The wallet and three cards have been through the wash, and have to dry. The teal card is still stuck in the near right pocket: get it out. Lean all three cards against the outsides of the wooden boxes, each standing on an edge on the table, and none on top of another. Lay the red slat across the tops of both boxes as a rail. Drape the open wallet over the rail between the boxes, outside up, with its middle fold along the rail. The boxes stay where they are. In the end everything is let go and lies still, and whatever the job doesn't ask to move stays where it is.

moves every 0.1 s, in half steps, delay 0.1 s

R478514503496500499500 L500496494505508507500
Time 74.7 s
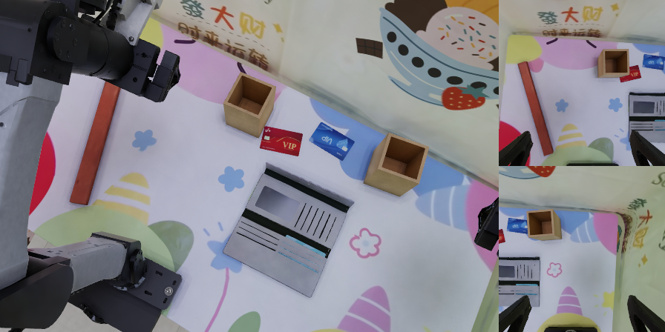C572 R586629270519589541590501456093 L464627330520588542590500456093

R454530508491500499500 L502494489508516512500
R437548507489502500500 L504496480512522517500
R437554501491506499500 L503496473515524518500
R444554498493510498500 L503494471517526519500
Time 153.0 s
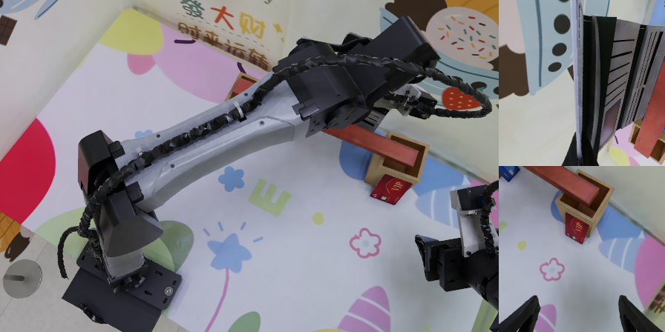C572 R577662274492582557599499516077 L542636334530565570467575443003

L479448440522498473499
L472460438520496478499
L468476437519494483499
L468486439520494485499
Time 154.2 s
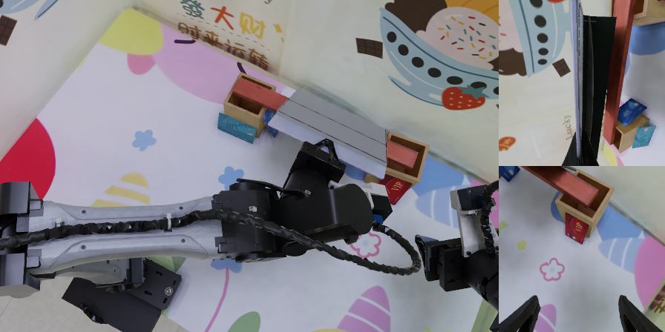C572 R577662274492582557599499516077 L530647305540541582479591465003

L480530473528494477499
L483532476530492477499
L486536484534494475499
L490542489534494475499
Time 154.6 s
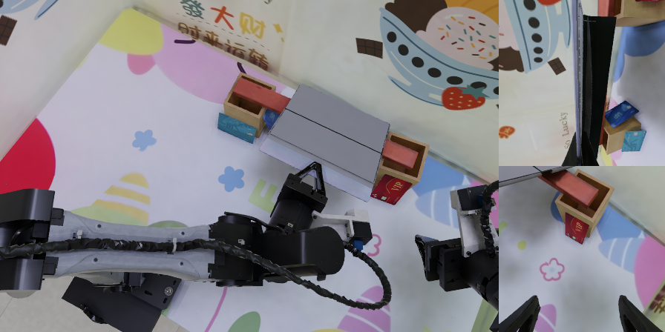C572 R577662274492582557599499516077 L527658300543525587488597478003

L493542498534494477499
L495538504532496482499
L496514506525498487499
L498504511516502492499
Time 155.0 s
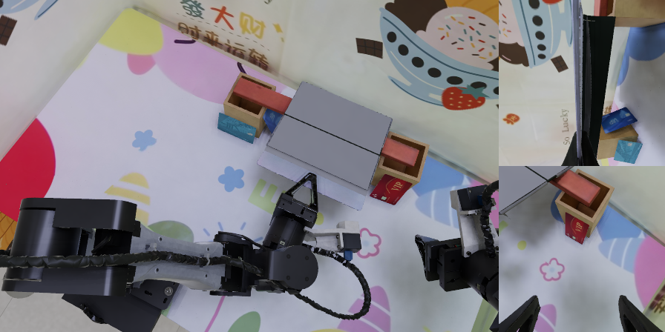C572 R577662274492582557599499516077 L527665300543511590496599490003

L501498521509504497498
L500496519508504497498
L500504517506504500498
L502508512504506501498
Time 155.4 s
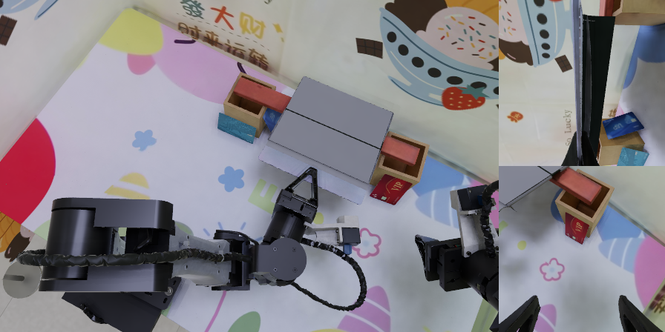C572 R577662274492582557599499516077 L528665303543506590499600494003

L501512515503506501498
L500508511503506501498
L499510509503506503498
L501512508503506503498
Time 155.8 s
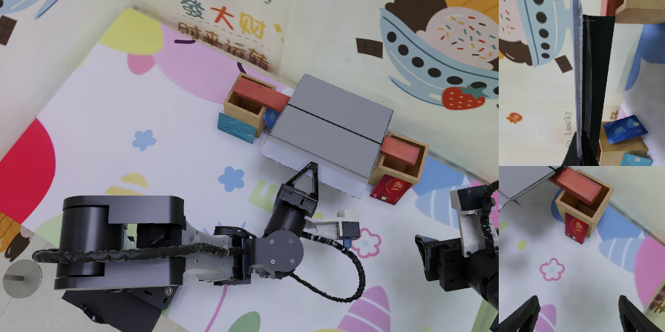C572 R577662274492582557599499516077 L529666305544505590500600495003

L501514510501506504498
L502516512502506506498
L500514506502506506498
L498512501502504506498
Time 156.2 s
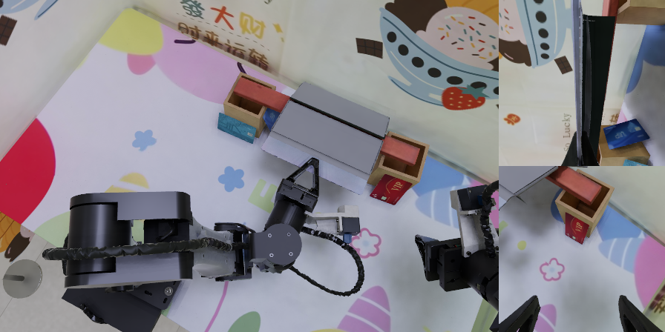C572 R577662274492582557599499516077 L529667308545505589501600494003

L497510497503504508498
L496508495502504506498
L496508495503504508498
L496510495503504508498
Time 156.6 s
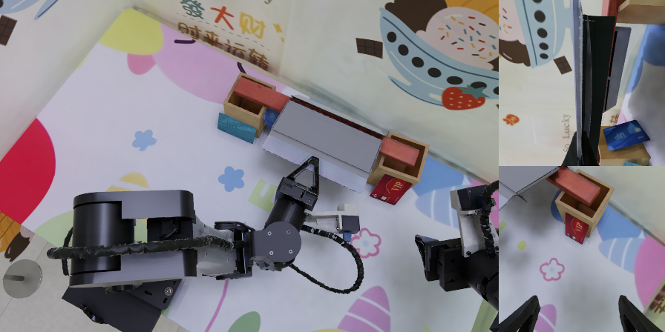C572 R577662274492582557599499516077 L529667308545504589501600495003

L497508497502504506498
L499508496
L499504498
hold
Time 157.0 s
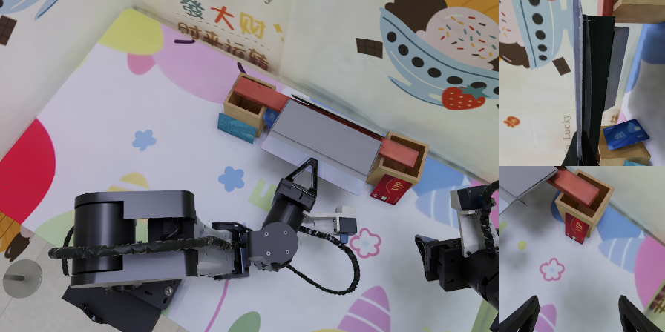C572 R577662274492582557599499516077 L529668307546505588498600496003

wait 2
L501500502
L503500503
L504500505
L505500509
L505502507500500500514
